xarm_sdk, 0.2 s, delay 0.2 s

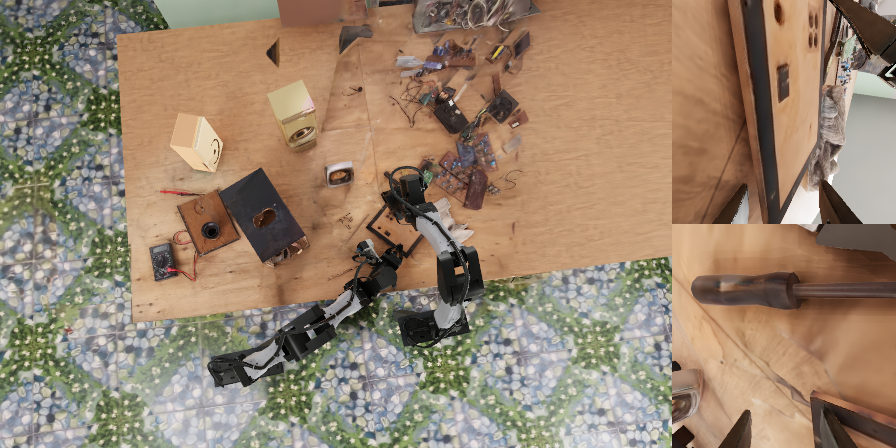R 450 -247 30, 45 26 -86, -75 -42 -52, 40. L 270 -239 28, 59 -67 -46, 30 -34 89, 41. Camera 157 -2 1307, 19 -4 -98, -20 -98 0
right.set_servo_cartesian([450.2, -246.8, 29.9, -148.8, 0.3, -60.4])
right.set_gripper_position(371)
left.set_servo_cartesian([269.8, -239.0, 27.5, 117.2, 0.2, 41.3])
left.set_gripper_position(375)

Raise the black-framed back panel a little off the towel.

right.set_servo_cartesian([448.8, -246.9, 27.4, -149.1, 0.4, -60.4])
right.set_gripper_position(368)
left.set_servo_cartesian([291.6, -238.2, 39.2, 114.7, -0.3, 40.6])
